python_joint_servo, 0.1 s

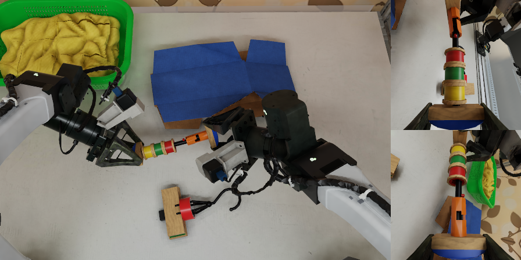R joints 28 76 47 -10 -29 -89, 290 -58 169, 37 75 -54, 57 28 78, 57. L joints -12 104 74 -70 61 60, 261 98 147, -27 -84 -48, -81 -7 59, 57. Camera 14 -27 834, 40 1 -92, 0 -100 -1
right.servo_j([0.496, 1.320, 0.829, -0.175, -0.501, -1.548])
right.gripper.move(0.057)
left.servo_j([-0.214, 1.819, 1.293, -1.227, 1.068, 1.054])
left.gripper.move(0.057)

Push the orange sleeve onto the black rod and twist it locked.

right.servo_j([0.522, 1.327, 0.828, -0.146, -0.480, -1.525])
right.gripper.move(0.016)
left.gripper.move(0.016)
